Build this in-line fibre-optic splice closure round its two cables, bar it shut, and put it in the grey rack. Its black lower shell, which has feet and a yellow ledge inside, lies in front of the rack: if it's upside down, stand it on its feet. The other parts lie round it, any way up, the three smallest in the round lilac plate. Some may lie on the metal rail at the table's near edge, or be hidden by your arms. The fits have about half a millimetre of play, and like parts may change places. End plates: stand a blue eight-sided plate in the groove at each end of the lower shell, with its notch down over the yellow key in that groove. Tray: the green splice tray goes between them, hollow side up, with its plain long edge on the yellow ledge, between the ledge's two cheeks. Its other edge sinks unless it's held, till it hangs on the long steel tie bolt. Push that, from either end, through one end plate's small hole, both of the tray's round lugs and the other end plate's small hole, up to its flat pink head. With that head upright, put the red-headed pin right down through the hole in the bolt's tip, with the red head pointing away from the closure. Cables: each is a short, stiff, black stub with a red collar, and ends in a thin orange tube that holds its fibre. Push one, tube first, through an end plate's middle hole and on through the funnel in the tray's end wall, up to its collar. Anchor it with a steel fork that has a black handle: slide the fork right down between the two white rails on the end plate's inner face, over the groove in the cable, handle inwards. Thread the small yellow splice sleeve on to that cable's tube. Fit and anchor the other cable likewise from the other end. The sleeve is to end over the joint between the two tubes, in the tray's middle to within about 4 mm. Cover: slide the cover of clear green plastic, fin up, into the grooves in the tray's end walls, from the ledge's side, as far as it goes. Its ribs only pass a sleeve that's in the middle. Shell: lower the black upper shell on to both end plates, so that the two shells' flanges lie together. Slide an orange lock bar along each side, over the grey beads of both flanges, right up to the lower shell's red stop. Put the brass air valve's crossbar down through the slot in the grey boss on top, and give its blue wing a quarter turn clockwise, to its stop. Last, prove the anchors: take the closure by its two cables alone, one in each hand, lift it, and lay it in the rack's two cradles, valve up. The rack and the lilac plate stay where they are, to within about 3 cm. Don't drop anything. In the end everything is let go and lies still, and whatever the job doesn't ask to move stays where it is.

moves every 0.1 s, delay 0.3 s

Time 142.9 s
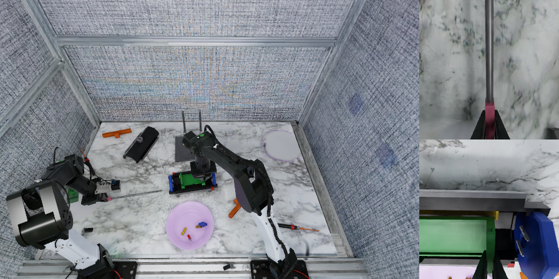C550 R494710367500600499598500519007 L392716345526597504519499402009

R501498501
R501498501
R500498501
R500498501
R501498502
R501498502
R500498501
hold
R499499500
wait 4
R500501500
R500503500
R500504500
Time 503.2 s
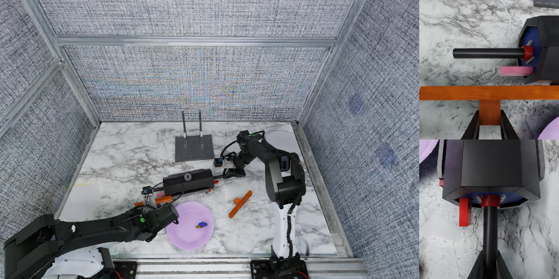C550 R516716373444581486477500597013 L444714337483571568597500525022

hold
L502500501
L504500502
L503499502
L503498502
L502498501
L502499500
L502499500
hold
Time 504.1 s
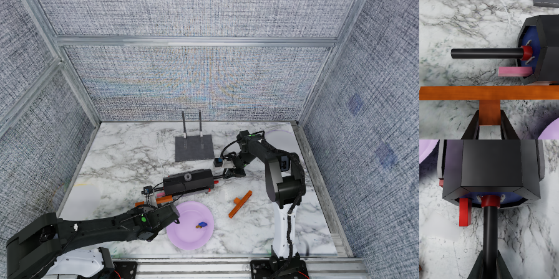C550 R516716373444581486477500597014 L445714337483571568597500525022

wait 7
L502499501
L504500502
L503500501
L502500501
hold
hold
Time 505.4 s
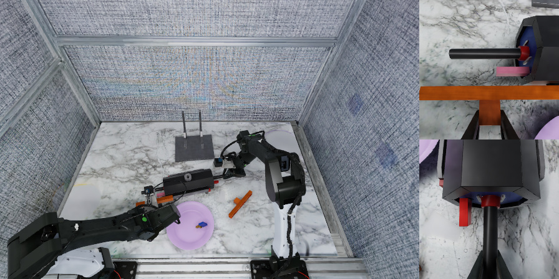C550 R516716373444581486477500597014 L446714337483571568597500525022

L509499503501500498508
L518497505501501496500
L522497506501501496500
L522497506501500496500
L521498505501500496500
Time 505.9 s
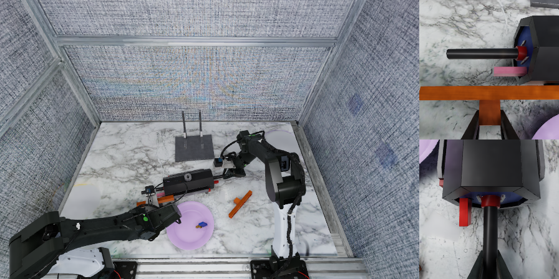C550 R516716373444581486477500597014 L447714337483571568597500524022

L520498505501500496500
L519497505501499497500
L519497505501500497500
L520497505501500497500
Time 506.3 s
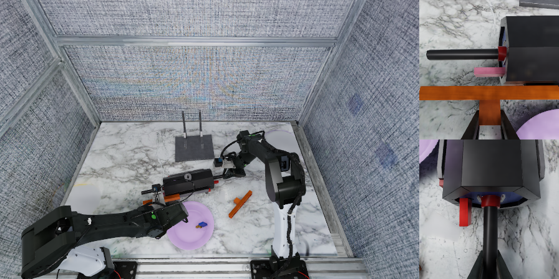C550 R516716373443581486477500597014 L453714339484572568597499523022

L519497505501500497500
L520497505501500497500
L520497505501500497500
L520497505501500497500
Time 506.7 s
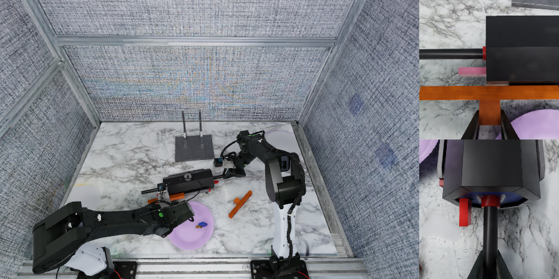C550 R516716373443581486477500597014 L458714340484572568597499524022

L520497505501499497500
L520497505501499497500
L519497504
L518497504
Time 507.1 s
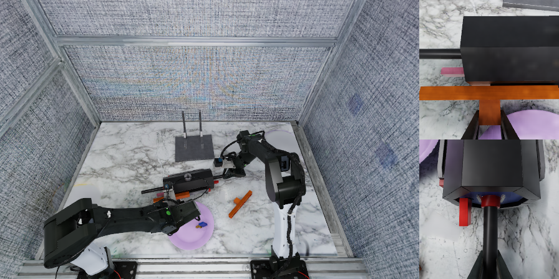C550 R516716373443581486477500597014 L463714342484572568597499523022

L518498504
L519498505
L519497505
L519497505
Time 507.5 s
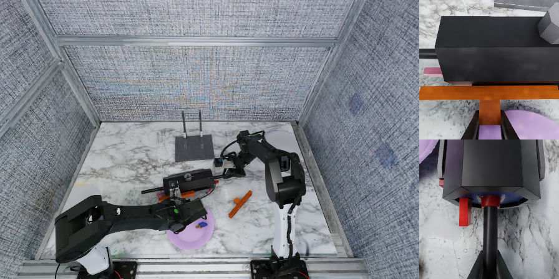C550 R516716373443581486477500597014 L468714343484572568597499524022

L519498505
L519498505
L519498505
L519498504
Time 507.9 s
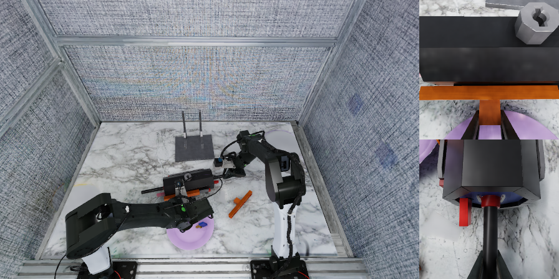C550 R516716373443581486477500597014 L474714344484572568597499524022

L519498504
L519498504
L518498504
L516498504
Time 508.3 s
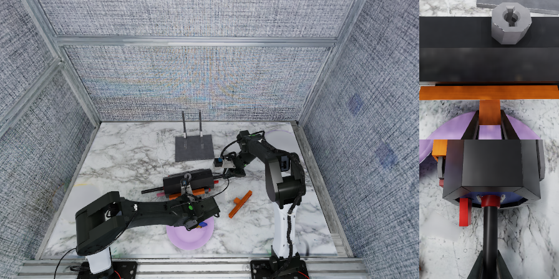C550 R516716373443581487477500597014 L479714345484571568597498524022

L513498503
L508499502500500499500
L503501501500500501500
L503501502
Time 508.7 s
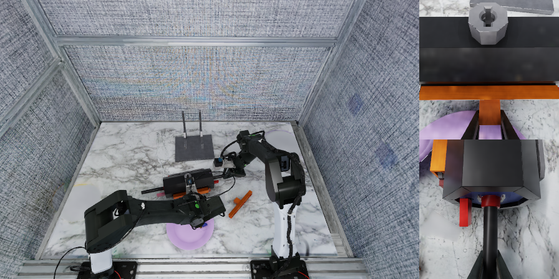C550 R516716373443581487477500597014 L482714346483572568597499525022

L503501502
L503500502
L503501501
L503501501
